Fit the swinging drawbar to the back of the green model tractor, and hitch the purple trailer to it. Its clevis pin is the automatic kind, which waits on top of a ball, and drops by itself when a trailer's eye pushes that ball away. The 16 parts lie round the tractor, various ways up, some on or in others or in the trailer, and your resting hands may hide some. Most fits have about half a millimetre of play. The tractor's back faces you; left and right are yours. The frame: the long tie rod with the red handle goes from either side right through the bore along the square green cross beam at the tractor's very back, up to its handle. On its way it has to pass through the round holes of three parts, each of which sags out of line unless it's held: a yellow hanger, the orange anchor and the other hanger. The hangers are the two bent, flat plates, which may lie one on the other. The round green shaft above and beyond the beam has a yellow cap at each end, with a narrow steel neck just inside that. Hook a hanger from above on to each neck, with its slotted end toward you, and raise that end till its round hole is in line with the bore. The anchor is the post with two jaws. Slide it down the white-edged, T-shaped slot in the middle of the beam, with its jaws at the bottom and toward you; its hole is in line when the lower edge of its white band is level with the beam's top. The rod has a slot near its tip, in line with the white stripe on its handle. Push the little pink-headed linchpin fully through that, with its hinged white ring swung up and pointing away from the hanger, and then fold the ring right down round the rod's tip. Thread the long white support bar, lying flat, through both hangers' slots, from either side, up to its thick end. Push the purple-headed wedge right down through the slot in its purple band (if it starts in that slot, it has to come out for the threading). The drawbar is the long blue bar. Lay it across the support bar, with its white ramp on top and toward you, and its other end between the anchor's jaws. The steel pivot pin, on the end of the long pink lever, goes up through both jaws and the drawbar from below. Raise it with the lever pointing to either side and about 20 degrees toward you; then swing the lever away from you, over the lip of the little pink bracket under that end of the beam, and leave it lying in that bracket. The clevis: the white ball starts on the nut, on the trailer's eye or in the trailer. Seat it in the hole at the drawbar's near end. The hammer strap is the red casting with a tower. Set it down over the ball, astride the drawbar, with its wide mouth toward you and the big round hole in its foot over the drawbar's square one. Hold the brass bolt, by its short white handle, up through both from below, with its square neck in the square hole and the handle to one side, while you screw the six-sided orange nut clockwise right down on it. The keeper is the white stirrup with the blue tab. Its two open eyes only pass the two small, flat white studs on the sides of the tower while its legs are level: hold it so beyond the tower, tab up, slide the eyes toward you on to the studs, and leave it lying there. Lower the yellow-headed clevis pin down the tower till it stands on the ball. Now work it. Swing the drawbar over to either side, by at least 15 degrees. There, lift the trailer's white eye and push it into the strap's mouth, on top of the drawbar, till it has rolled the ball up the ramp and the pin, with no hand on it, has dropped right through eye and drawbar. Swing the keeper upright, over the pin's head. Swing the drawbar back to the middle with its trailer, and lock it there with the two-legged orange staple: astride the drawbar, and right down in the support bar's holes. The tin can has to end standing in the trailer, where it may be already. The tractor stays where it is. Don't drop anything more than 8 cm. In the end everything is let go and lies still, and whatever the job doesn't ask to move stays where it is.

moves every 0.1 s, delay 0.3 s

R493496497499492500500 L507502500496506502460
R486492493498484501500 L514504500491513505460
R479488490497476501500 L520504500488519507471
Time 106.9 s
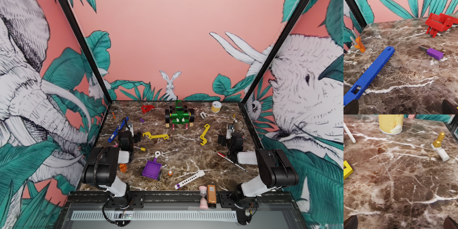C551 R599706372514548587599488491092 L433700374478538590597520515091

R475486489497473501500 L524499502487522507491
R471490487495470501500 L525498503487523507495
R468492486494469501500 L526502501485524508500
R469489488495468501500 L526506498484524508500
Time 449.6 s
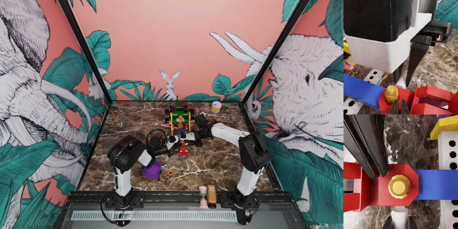C551 R531707352450586501498498600016 L520699349590520538539503408001

R498500499500499508500 L484489495
R497500499500500508500 L487492495
R497500499500499508500 L487493495
R498500499501500508500 L488492496
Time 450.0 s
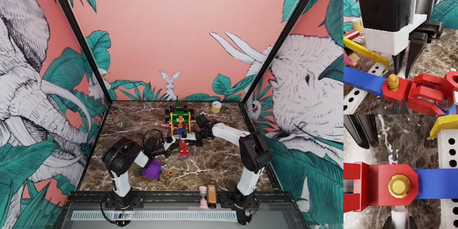C551 R531707352447585500498499600016 L515697347590521538539502408001

R498500499501499507500 L488492496
R497500499501499507500 L489492497
R497501499500499509500 L492494497
R497501499500499512500 L494495499
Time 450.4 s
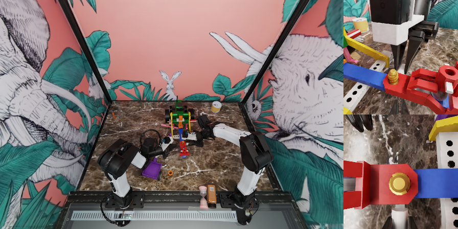C551 R531707352443582500498499600016 L512696346590521538539501408001

R497500499500499515500 L496495499
R497500499500499515500 L496496500
R497500499500499516500 L496495500
R497500499500499515500 L496495500
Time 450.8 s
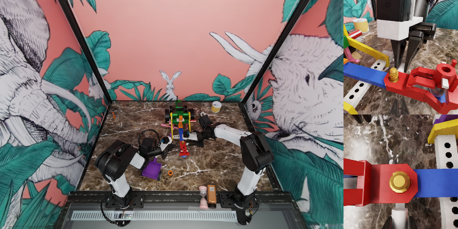C551 R531707352438578500498499600016 L511696345590521538538501408001

R497500499500499516500 L496495500
R497501499500499516500 L498498500
R497501499500499512500
R497501499500499508500
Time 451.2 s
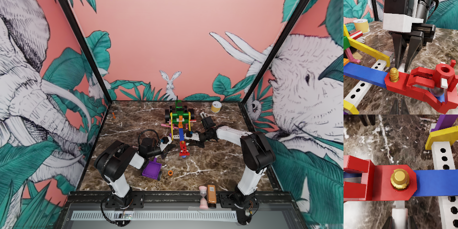C551 R531707352428570499498499600016 L511695345590520538538502408001

R497502499500499506500
R497503499500499505500
R497503499500499505500
R497503499500499505500
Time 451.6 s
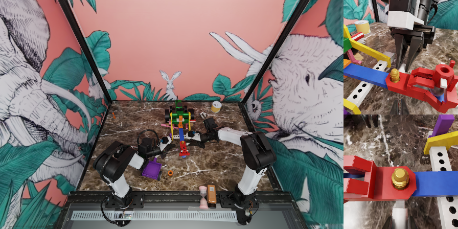C551 R531706352423564499498498600016 L510695345590520538539503408001

R498503499500499504500
R498502499
R498503499
R498503499
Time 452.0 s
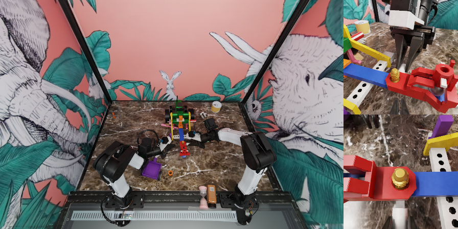C551 R531706352421562500498498600016 L510695345590520538539503408001

R499502499
R500502499
R500502499
R500502499
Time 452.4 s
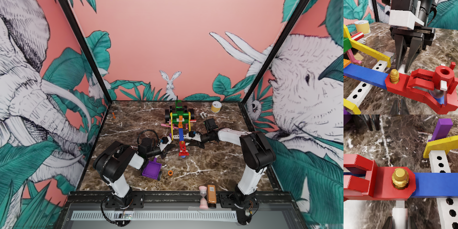C551 R530706352420560499497497600016 L510695345590520538539503408001

R501502499
R501502499
R501502499
R501502499
R501502500
R501502500499501503500
R501502500499500507500
R500501499499500511500
R500500499499499514500
R500499499499499515500
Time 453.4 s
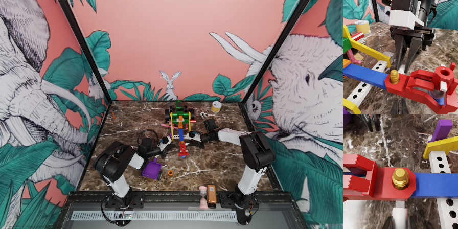C551 R530706352419558499497497600016 L510695345590520538539503408001

R499498499499499515500
R499498499498499515500
R499498499498499515500
R500498499499499515500
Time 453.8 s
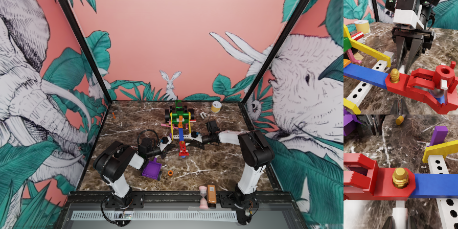C551 R530707352412547499497497600016 L510695345590520538539503408001

R500497499499499515500
R500497499499499515500
R500497499499499515500
R500496499499499516500
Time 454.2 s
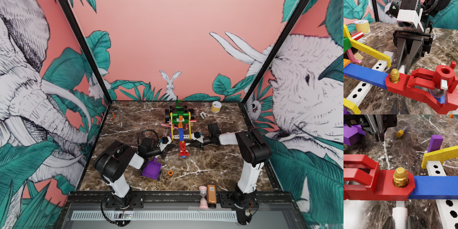C551 R530707352406534498497498600016 L510695345590520538539503408001

R500496500499499516500
R500496500499499511500
R500495500499499506500
R500495500
